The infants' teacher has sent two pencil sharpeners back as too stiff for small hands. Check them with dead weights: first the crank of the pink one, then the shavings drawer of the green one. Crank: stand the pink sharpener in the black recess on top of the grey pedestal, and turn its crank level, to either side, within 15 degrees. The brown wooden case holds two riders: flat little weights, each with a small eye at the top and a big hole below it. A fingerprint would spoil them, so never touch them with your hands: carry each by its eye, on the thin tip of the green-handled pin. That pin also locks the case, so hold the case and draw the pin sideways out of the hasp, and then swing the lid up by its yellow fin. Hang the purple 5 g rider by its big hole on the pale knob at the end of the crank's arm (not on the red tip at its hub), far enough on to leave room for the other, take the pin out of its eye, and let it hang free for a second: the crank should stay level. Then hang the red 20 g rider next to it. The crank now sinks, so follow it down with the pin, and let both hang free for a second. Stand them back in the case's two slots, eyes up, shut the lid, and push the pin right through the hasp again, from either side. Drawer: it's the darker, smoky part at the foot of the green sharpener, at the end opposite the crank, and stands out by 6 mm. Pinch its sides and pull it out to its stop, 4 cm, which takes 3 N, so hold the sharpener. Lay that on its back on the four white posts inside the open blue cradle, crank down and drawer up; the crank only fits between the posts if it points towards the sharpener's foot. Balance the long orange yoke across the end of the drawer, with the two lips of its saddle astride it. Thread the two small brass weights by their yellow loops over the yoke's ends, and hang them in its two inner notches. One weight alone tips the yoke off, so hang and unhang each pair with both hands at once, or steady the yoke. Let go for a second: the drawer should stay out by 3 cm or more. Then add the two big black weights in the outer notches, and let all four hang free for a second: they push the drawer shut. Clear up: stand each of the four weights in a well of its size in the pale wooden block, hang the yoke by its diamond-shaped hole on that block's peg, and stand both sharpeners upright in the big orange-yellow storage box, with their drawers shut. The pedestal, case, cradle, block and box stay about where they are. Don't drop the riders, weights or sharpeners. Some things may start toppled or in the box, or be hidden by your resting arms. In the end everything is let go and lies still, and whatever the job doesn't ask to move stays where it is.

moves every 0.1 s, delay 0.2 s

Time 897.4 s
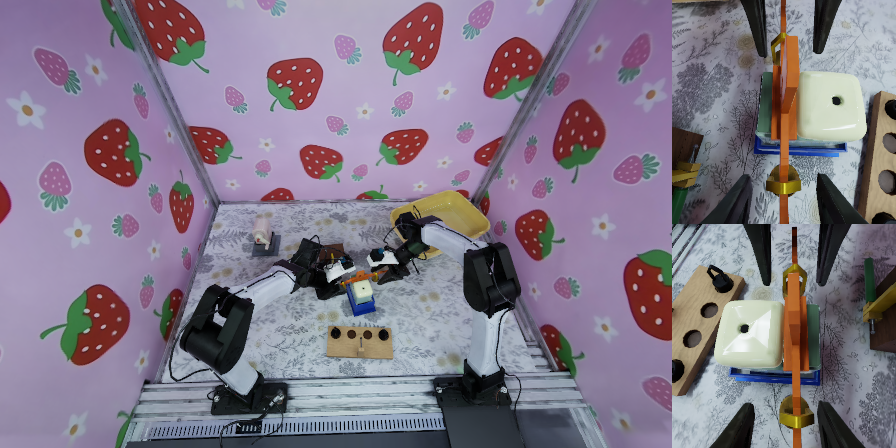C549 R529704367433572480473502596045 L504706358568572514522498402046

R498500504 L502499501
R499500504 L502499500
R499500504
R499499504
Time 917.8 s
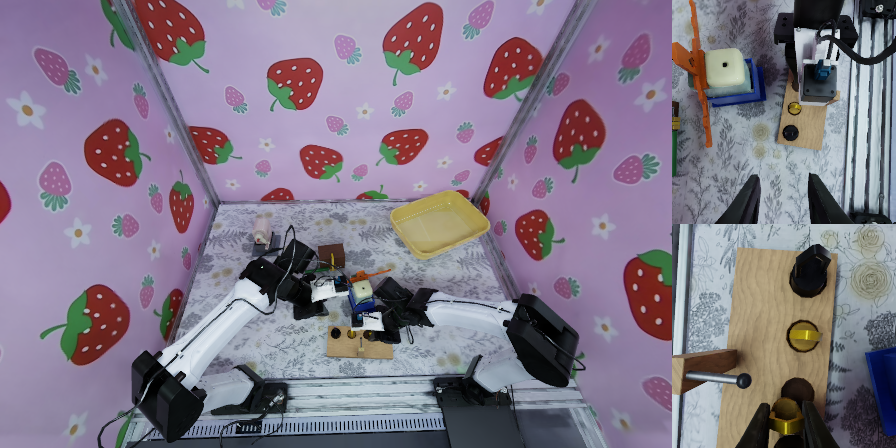C549 R523718326453588499498500600023 L490680329551586502504500400033

R490493508505501505490
R492494507504501504490
R494495505503501503490
R496496502
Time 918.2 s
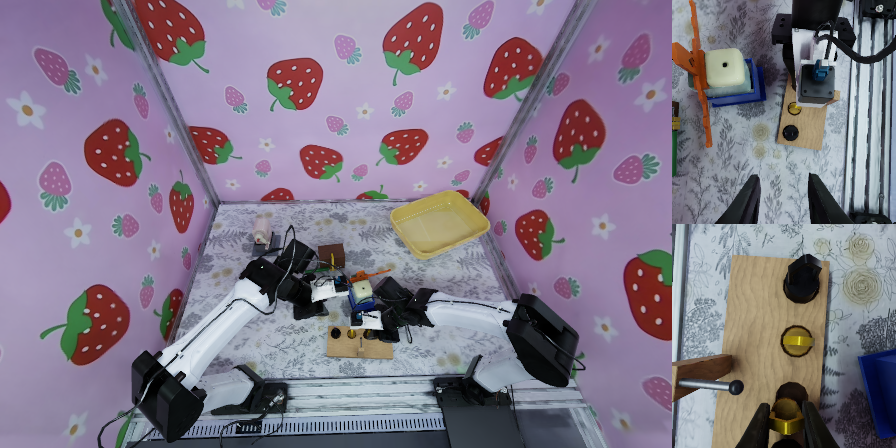C549 R522718327451587502499498600023 L490680329551586502504500400033

R498497501
R499498499
R500498499
R500498499
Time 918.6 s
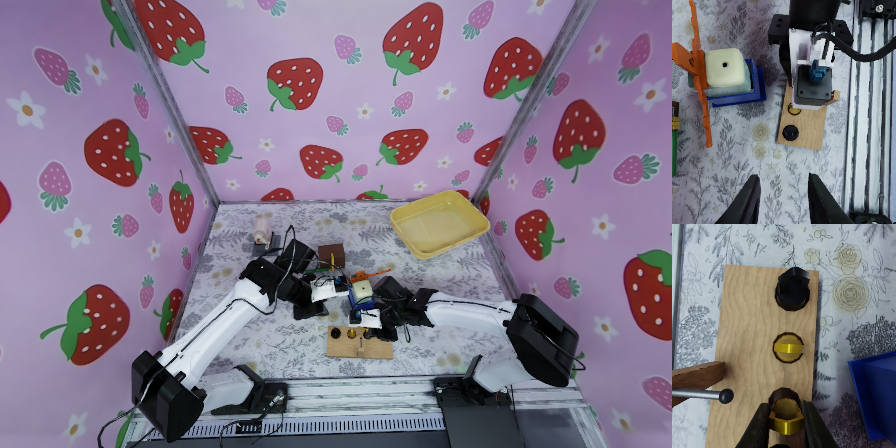C549 R520717328450586504500496600023 L490680329551586502504500400033

hold
hold
hold
hold
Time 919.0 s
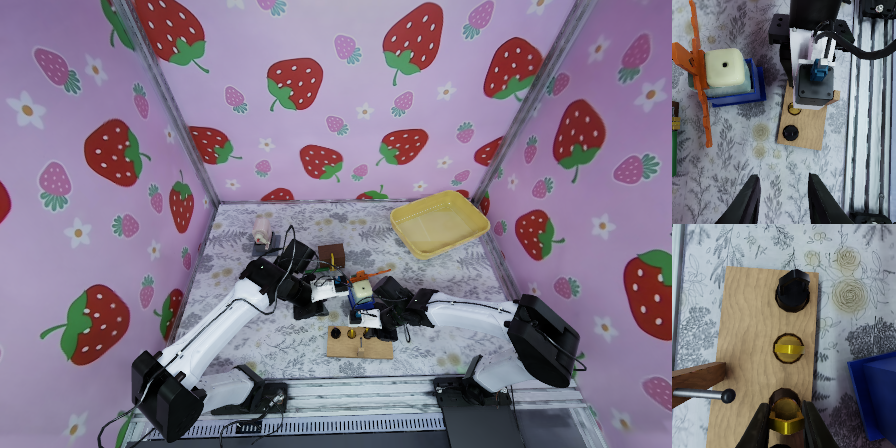C549 R520717328450586504500495600023 L490680329551586502504500400033

hold
R499504499500499499490
R499508498501498499490
R499508499
R499507500
R499506501
R499506501
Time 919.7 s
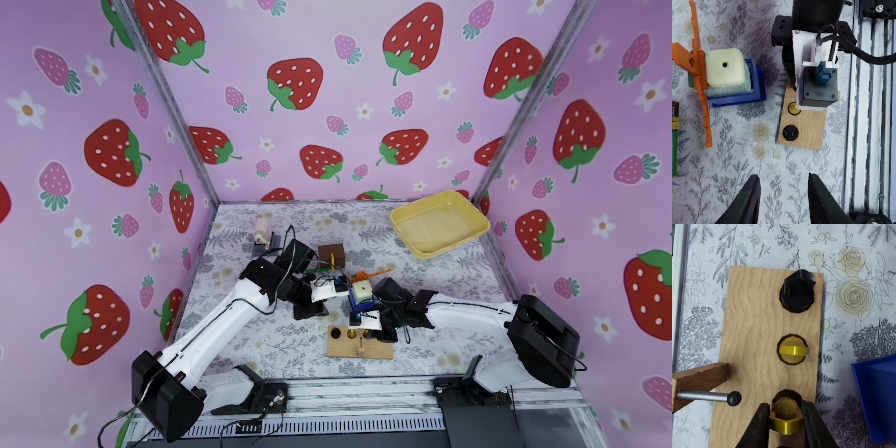C549 R520717327450586504499495600023 L490680329551586502504500400033

R500506501
R500506501
R500505501
R500504501
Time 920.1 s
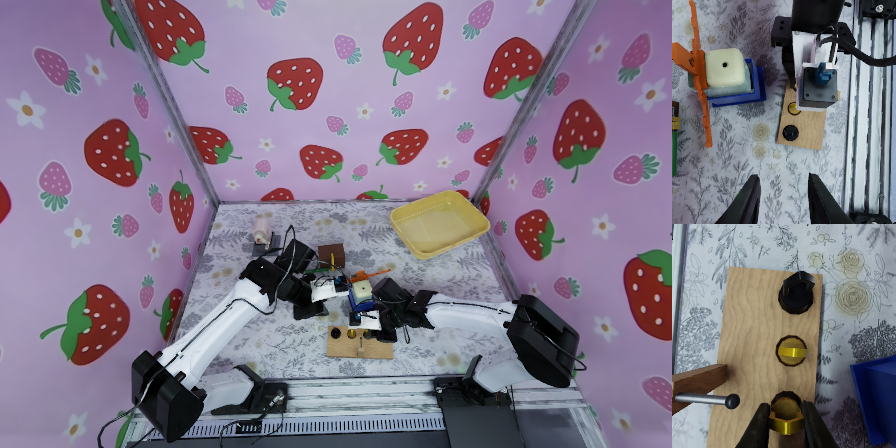C549 R520717328449586504499495600023 L490680329551586502504500400033

hold
hold
hold
hold
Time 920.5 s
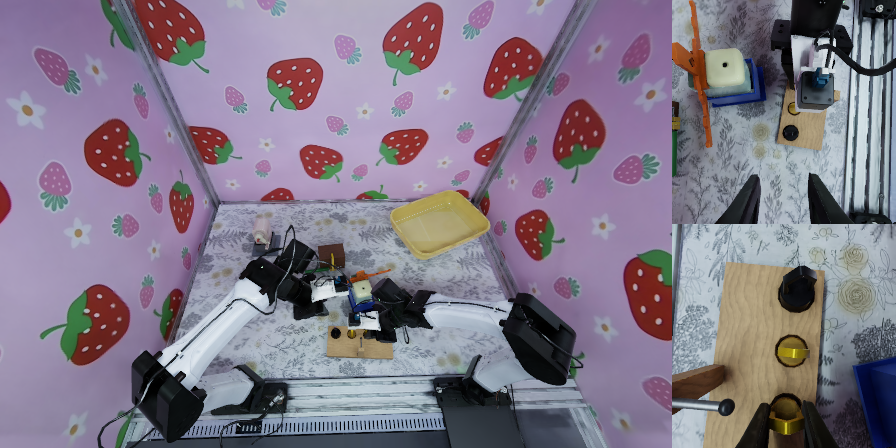C549 R520718328450587504499495600023 L490680329551586502504500400033

hold
R499502500
R497504500
R497503500
R497501499
R498499499
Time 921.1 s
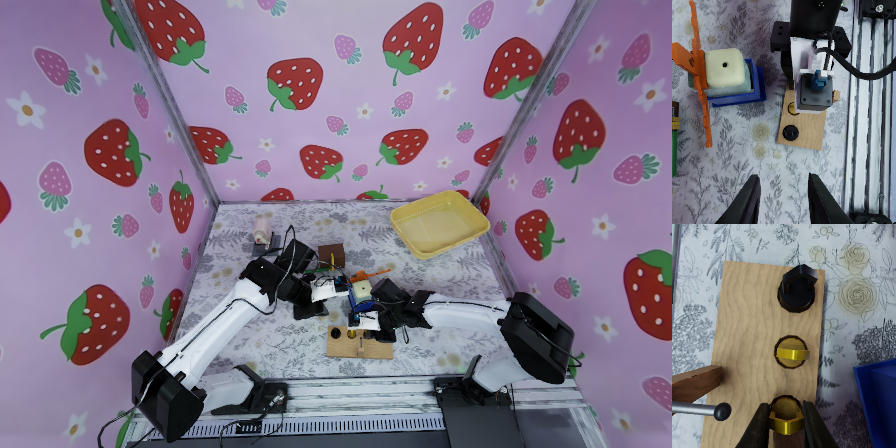C549 R519719328450587504498495600023 L490680329551586502504500400033

R498499499
R498499499
R498499499
R498499499
R498498499
R498498500
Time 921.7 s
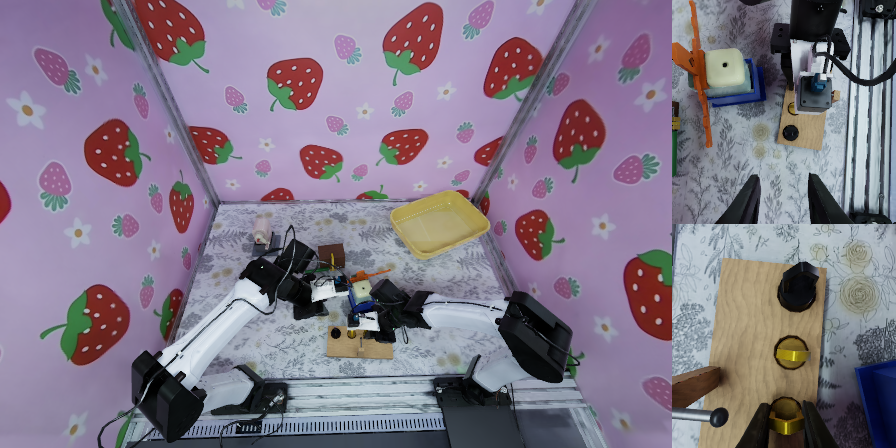C549 R519720328451587504498494600023 L490680329551586502504500400033

R498498500
R498498500
R498498500
R498498500
R498498500500500501514
R498498500500500501511
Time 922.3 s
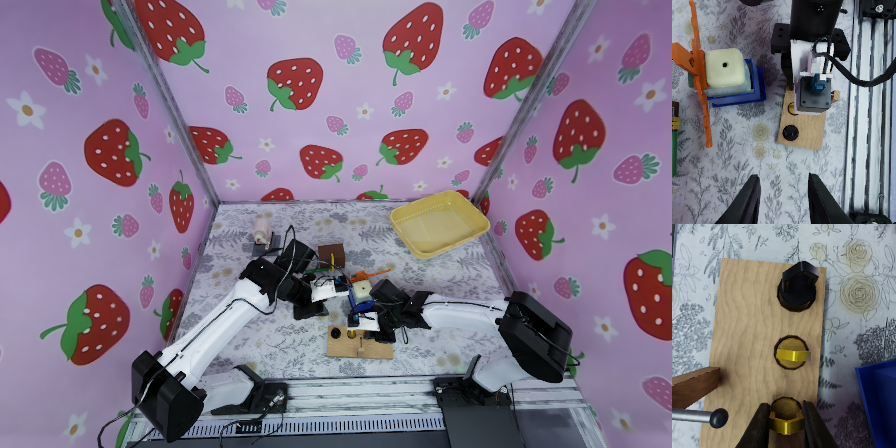C549 R519720328451587504499494600023 L490680329551586502504500400033

R498498500500500501507
R501500500
R502500500
R502500500
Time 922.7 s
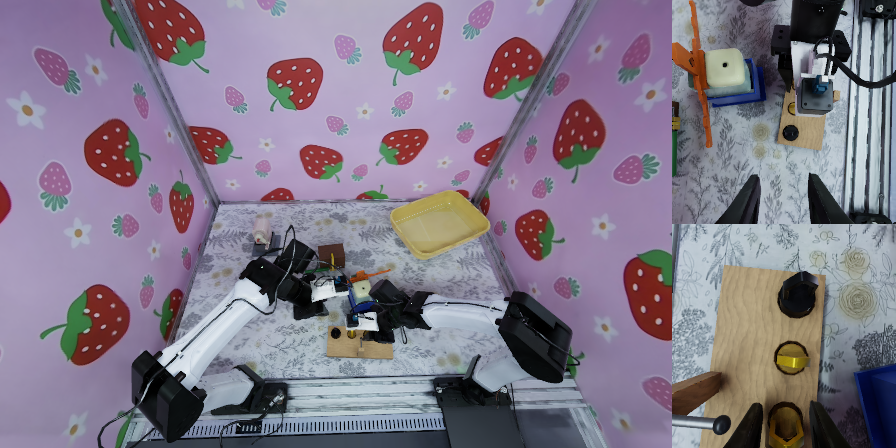C549 R518719328450586504498494600033 L490680329551586502504500400033

R502500500
R502500500
R502501500
R502501500
R502500500
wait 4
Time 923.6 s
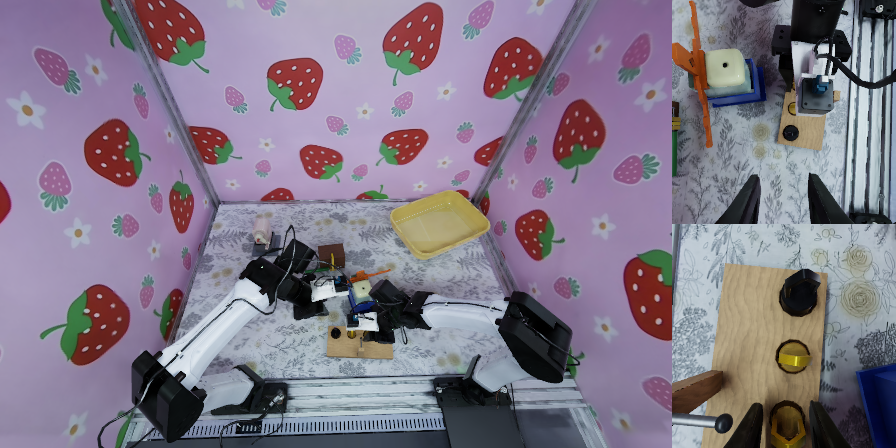C549 R519720327450587504498495600033 L490680329551586502504500400033

hold
R499486507502501503500 L494506493499500501500
R499472513504503506500 L487511486497500502500
R503463513504504505511 L479509479
R507460511504505504511 L473505474499500501500
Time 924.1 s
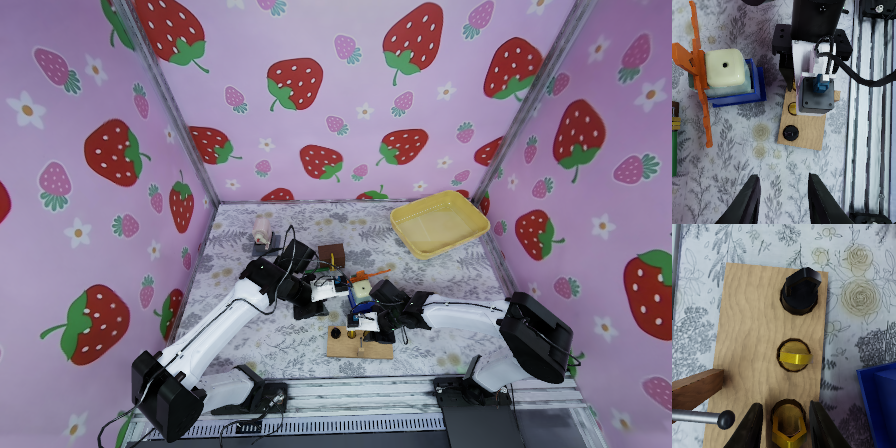C549 R519718328450586504499494600033 L490681329551586502505500400033

R508460503502508502506 L475500475
R510460497499512501500 L479498477500502500500
R508458501499521501500 L487503482498503501500
R506456506499528501500 L492507486496503502500
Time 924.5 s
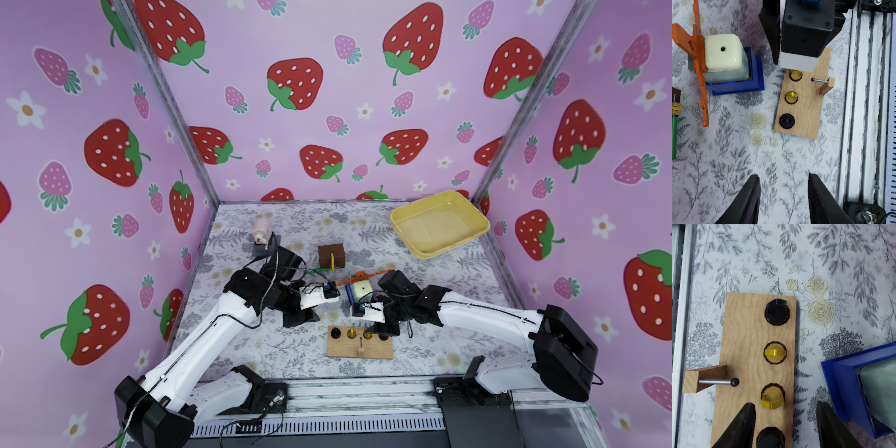C549 R520705331444582511505490599043 L484679325552585506507502400033

R504457514498534501500 L495509488496503502500
R504459521498539501500 L495509490496502502500
R503470531497542500500 L496509491496502502500
R502480536497543498500 L496509491496501502500
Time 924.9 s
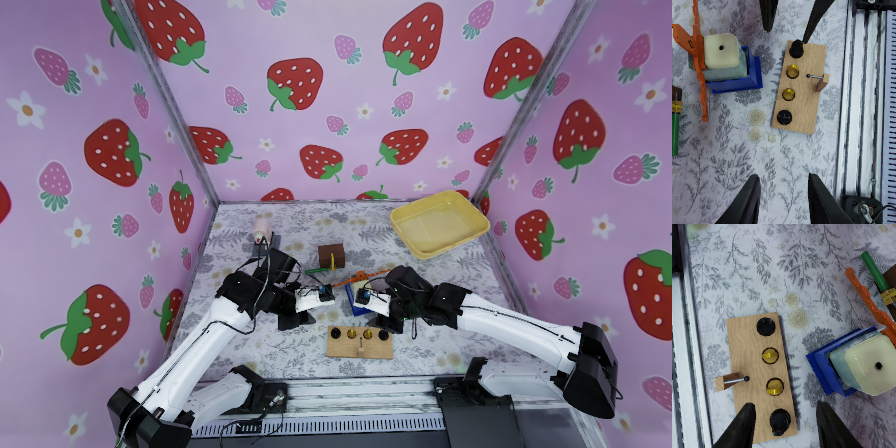C549 R521690332445580524529491595043 L482678323553585506506503400033

R502486545497544498500 L497507492497501501500
R502488550499545499500 L498504495
R501491552501544501500 L499501497
R501493553503544502500
